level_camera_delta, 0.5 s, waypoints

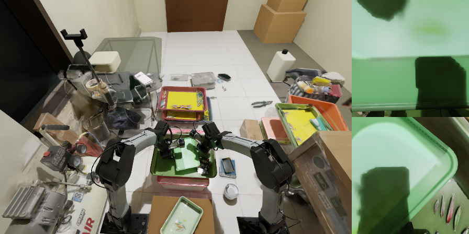R 106 812 443, -44 86 24, 59 8 80, 0. L -48 807 412, 41 91 4, 14 -3 -99, 61. Camera 1041, -2 76 65, 100 3 0

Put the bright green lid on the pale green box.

R479420492501493510500 L517409501506503490499
